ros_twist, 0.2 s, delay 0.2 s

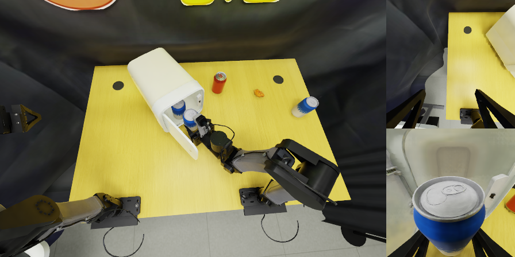R 318 -25 94, 80 54 -25, 56 -83 1, 66. L 272 474 311, 48 2 -87, 2 -100 -2, 92. Camera 58 7 717, 35 -5 -94, -7 -100 3

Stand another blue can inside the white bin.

right_twist: {linear: {x: 0.067, y: 0.041, z: -0.025}, angular: {x: 0.03, y: -0.04, z: 0.02}}
right_gripper: {position: 0.050}
left_twist: {linear: {x: 0.000, y: 0.000, z: 0.000}, angular: {x: 0.00, y: 0.00, z: 0.00}}
left_gripper: {position: 0.092}
